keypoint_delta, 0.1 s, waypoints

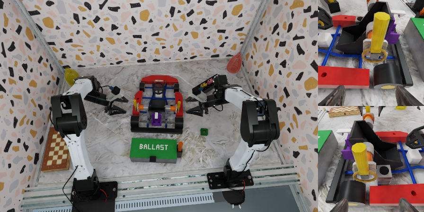R 131 791 505, -90 44 3, 5 2 100, 65. L -184 803 514, 89 45 -8, -5 -7 -100, 65. Camera 910, -1 84 54, 100 2 0

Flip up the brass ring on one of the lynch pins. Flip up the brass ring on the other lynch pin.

R470505490500500504500500496 L534491492503502510501494502
